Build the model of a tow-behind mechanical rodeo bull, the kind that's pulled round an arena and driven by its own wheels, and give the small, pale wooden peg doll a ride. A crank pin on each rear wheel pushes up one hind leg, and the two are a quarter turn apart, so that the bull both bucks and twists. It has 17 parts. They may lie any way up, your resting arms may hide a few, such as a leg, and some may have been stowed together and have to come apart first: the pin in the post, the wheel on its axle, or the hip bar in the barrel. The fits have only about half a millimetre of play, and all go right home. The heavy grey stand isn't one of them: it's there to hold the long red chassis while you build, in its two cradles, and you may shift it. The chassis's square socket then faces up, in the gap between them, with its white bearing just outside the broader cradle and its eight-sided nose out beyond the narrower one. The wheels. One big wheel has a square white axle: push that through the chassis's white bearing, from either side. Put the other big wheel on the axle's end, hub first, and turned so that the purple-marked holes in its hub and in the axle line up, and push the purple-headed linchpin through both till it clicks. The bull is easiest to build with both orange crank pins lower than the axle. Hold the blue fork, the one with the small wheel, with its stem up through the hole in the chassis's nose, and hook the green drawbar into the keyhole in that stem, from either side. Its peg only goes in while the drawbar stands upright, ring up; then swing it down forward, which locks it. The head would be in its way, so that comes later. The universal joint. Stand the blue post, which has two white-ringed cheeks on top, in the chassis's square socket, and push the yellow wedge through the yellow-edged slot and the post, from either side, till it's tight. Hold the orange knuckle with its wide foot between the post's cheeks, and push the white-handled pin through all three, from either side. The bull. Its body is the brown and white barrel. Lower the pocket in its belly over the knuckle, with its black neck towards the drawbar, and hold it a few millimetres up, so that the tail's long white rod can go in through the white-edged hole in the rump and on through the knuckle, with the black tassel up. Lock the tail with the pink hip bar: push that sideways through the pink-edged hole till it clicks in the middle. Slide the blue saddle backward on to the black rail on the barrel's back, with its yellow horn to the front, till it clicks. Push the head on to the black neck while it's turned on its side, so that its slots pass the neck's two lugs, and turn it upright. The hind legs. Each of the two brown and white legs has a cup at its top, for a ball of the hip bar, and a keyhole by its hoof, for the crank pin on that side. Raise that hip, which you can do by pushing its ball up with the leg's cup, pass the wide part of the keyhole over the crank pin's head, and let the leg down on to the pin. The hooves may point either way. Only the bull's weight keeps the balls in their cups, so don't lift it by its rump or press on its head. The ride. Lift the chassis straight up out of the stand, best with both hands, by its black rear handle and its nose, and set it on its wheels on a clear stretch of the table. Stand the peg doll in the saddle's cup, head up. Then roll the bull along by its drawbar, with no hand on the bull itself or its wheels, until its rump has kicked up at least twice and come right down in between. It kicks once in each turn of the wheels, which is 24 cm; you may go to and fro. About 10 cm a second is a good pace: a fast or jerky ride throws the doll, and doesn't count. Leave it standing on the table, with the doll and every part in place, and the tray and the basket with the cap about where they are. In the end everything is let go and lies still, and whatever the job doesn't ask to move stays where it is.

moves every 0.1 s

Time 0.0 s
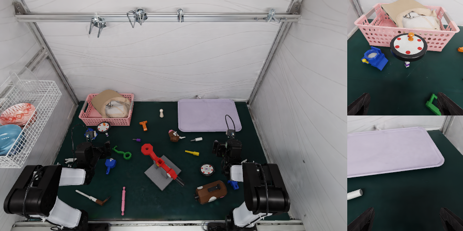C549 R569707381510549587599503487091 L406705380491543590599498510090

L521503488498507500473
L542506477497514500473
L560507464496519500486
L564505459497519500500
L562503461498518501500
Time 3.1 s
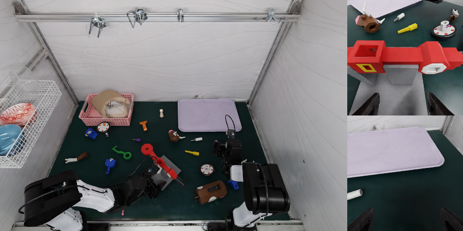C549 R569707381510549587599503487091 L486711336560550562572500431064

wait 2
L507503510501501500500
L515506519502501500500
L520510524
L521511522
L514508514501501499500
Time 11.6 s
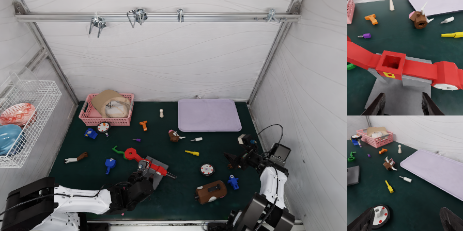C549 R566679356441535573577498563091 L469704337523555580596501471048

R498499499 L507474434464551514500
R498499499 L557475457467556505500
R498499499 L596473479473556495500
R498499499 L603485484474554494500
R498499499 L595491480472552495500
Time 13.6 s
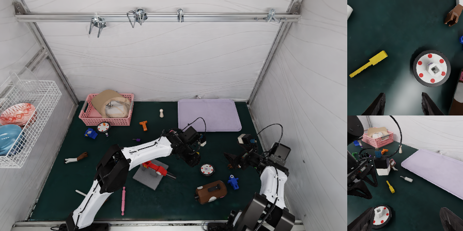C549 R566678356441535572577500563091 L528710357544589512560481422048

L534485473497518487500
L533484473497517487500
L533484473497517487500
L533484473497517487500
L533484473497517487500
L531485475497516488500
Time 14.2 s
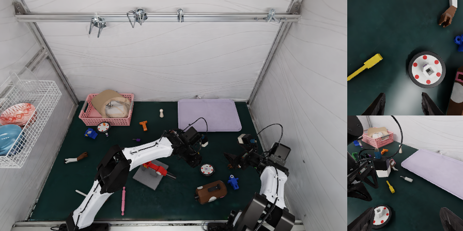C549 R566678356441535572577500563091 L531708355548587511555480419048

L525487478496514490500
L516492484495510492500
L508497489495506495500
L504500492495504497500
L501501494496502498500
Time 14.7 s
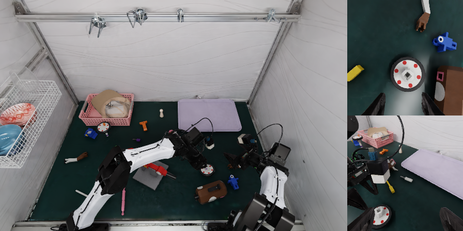C549 R566678356441535572577500563091 L537706350555584504545474415048

L500501496497501499500
L499500498
hold
L498501500
hold
L498501500
L498501500
L498501500
hold
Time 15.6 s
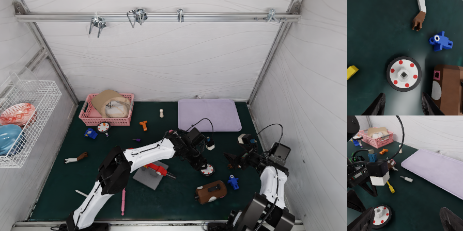C549 R566678356441535572577500563091 L537706349556583501544472414048

hold
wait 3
L506508504501498501500
L513517508501497501500
L518524509501497501500
L522528508
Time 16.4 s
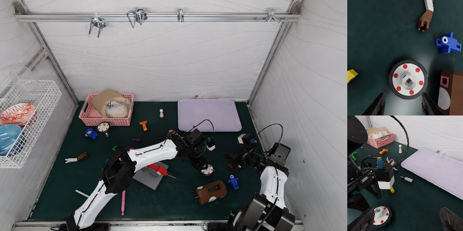C549 R566678356441535572577500563091 L539712351554584502546473416048

L517520503
L515510500
L511500501502501498500
L510497503502501497500
L508498503
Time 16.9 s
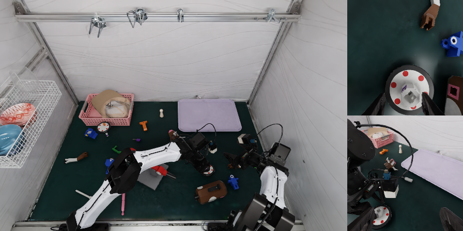C549 R566678356441535572577500563091 L541716351553585502547473416048

L506500502
L505501502
L505501501
L505501501500500499460
L504501501500500500460
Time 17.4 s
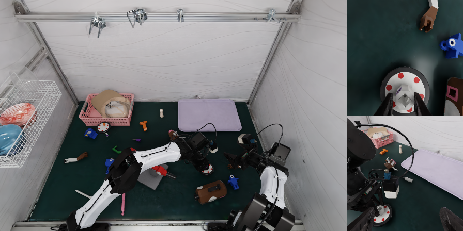C549 R566678356441535572577500563091 L542716351555584502546472416024

L503501501500500500473
L501501500500500500479
L499501499500500501479
L499501499500500501479
hold
hold
L499502499
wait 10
L494483502501501501490
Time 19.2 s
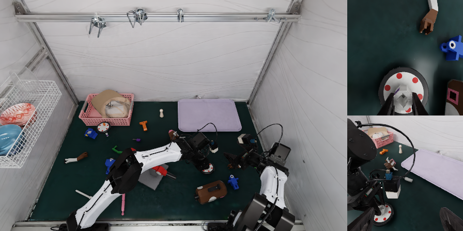C549 R566678356441535572577500563091 L543716351554584503546473415022

L488464504503501501490
L480447516520509488490
L476429529538516474490
R487507499484501506460 L467426530542519470490
R475513499468503511460 L473423538543518468490
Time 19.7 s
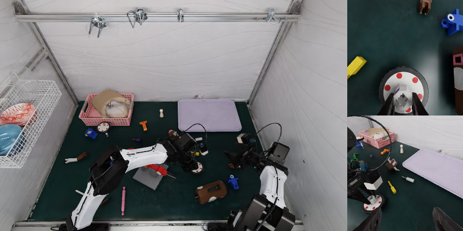C549 R563678356438537569576505565062 L528712352559580510534487407022

R464514500456503513460 L481423536541518468490
R462514500450504512473 L481428527539520470490
R462513500451503512483 L480430521538521471490
R463511499454502511500 L478429518539521471490
R464509498456502511500 L478430516537520473490
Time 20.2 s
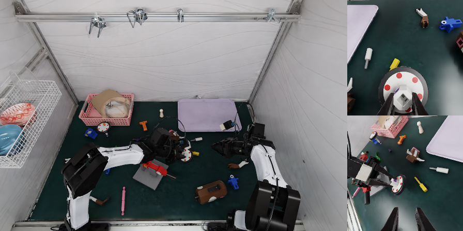C549 R545680360427555541567549556026 L514702362579558520516513402022

R464506498458501511500 L480432513534518475490
R464504498459500511500 L492445509522511482490
R464503498459499511500 L499460505511505489490
R469503500468499509500 L504466501508503491490
R474502501477499507500 L506466499508504491490
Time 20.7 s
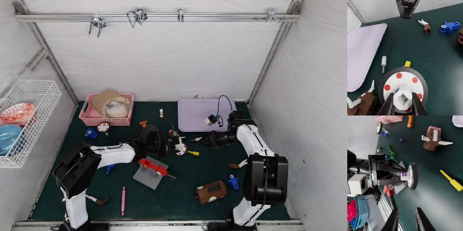C549 R530681364418556513557576531026 L509697366585548522511524404022

R485503502490500503500 L506466499508504491490
R492503505499500500500 L506466499508503491490
R497503502 L505466499508503492490
R499503499500500500500 L505466499508503492490
R500503496 L505466500508503492490
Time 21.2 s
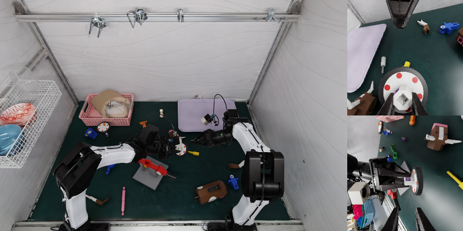C549 R527682365417555511555578529026 L509697366585548521511524404022

R501503495 L505466500508503492490
R501503495 L504467500507503492490
R501503495 L503473501506502493490
R501503495 L502484501504501496490
R501503496 L500496501
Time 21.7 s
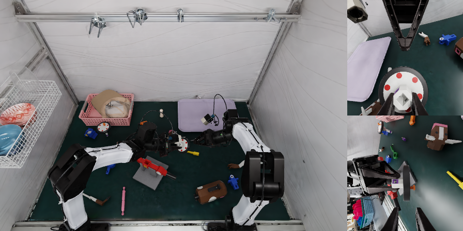C549 R527682365417555511555578529026 L510688366589540522510530405022

R501503496 L499504501
R501503496 L499504501
R500503496 L499504501
R500502497 L499504500
L499504500
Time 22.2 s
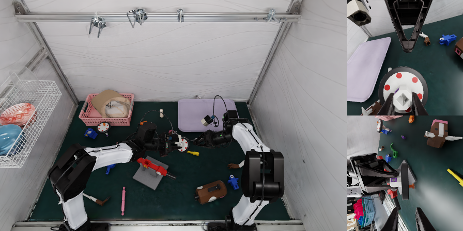C549 R527683364417555510555579528026 L511688366589539522510530405022

L499504500
L499504500
L499504500
L499504500
R491504510503499500500 L499504500
R482508520506499500500 L499504500
R475513520505500500500 L499504500
R473518518502502500500 L499504501
R482517511499502499500 L499504500
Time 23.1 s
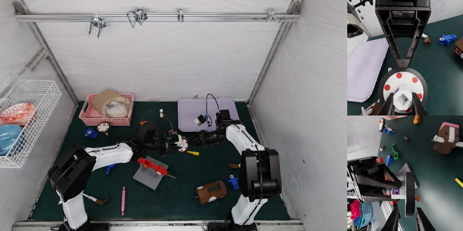C549 R519685366416554509553578532026 L510688366589539522510530405022

R489514507 L500504500
R496510506499502498500 L500503500
R497509504 L500503501
R498506504 L500503500
R499506503499501498500 L500502500
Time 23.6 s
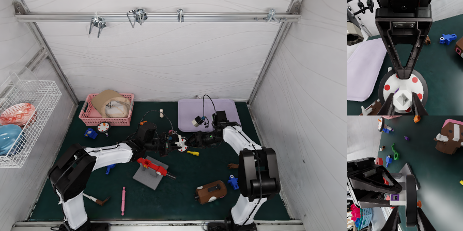C549 R517687366416554508553579532026 L510688366589540523511530405022

R500506503 L500502500
R500506504 L500502500
R500506504499501498474
R500506504499501498474
R498502502499500500489 L500502500
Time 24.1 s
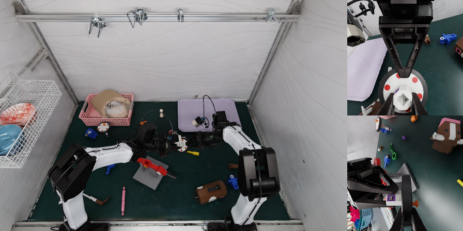C549 R517688367417555509555578530012 L510688366589540522510530405022

R498501502500500500489
R498501502500500500489
R499501502
R499500502
hold
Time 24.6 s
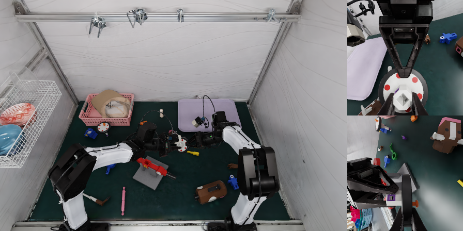C549 R517689367417555508554578530012 L510689366589540522511530405022

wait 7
L501499500500501499514
L501500499500501499508
L501500499500501499506
R503498501
R504498502
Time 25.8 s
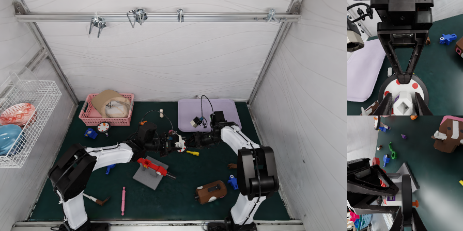C549 R516689367417556507555578530012 L511688366589540522510530405029

R503498501 L498502501
R502498501 L498502500
R502498501 L477502492497502505500
R501498500 L455502484495503510500
R505497500512500492490 L427514483492504529500
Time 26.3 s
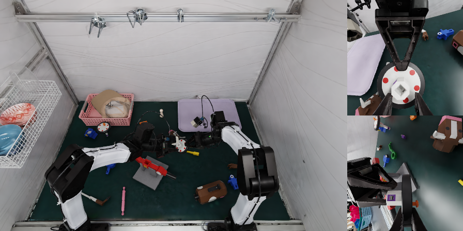C549 R517689367418556508556577530012 L504691365587546521508528404029

R510496501523500482490 L410523483489506546500
R514491496532500474490 L414518495491506550540
R515485492537500470490 L418513504494505549540
R512484489536499470490 L420513508495503548540
R512488489533500471490 L422517509494502547521
